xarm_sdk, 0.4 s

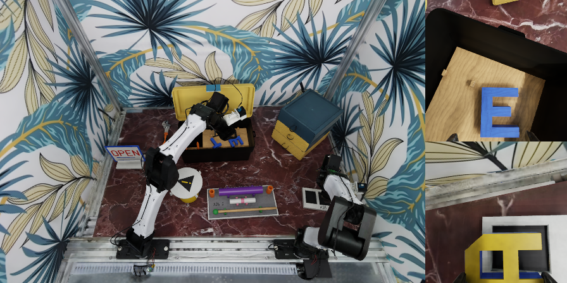R 204 -480 59, 5 -57 -82, -98 13 -15, 55. L 444 -54 169, 20 -54 -82, -92 -40 4, 48. Camera -146 11 974, 56 2 -83, 0 -100 -2
right.set_servo_cartesian([204.1, -480.4, 59.2, -169.3, -33.3, -103.4])
right.set_gripper_position(498)
left.set_servo_cartesian([444.4, -54.2, 168.6, 177.3, -35.1, -64.9])
left.set_gripper_position(432)

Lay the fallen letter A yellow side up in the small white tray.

right.set_servo_cartesian([193.0, -487.1, 47.7, -171.2, -36.8, -103.4])
right.set_gripper_position(431)
left.set_servo_cartesian([440.0, -44.8, 150.7, 179.2, -28.9, -66.6])
left.set_gripper_position(424)
